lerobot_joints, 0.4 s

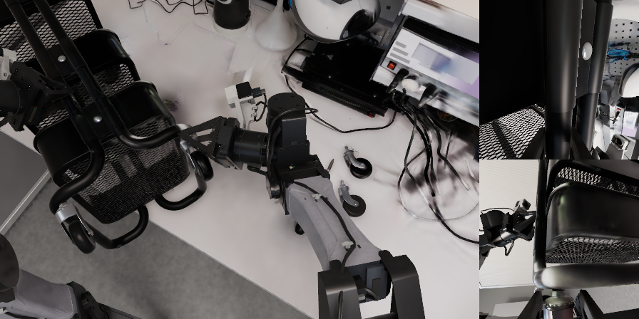R joints 30 111 73 13 -61 55, 347 143 356, -5 98 -20, 22 -18 -96, 39. L joints 42 94 84 -57 42 -25, 348 396 371, 65 -30 -70, 57 -41 71, 24. Camera 70 -39 969, 39 13 -91, 32 -95 0
{"right_j1.pos": 29.8, "right_j2.pos": 110.9, "right_j3.pos": 73.2, "right_j4.pos": 12.7, "right_j5.pos": -61.0, "right_j6.pos": 54.8, "right_grip.pos": 43, "left_j1.pos": 42.0, "left_j2.pos": 94.2, "left_j3.pos": 84.0, "left_j4.pos": -56.7, "left_j5.pos": 42.0, "left_j6.pos": -24.5, "left_grip.pos": 26}

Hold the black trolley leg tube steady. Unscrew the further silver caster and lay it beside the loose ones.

{"right_j1.pos": 29.3, "right_j2.pos": 111.3, "right_j3.pos": 74.5, "right_j4.pos": 11.9, "right_j5.pos": -61.9, "right_j6.pos": 54.3, "right_grip.pos": 0, "left_j1.pos": 41.6, "left_j2.pos": 93.7, "left_j3.pos": 83.9, "left_j4.pos": -55.8, "left_j5.pos": 40.9, "left_j6.pos": -25.2, "left_grip.pos": 0}
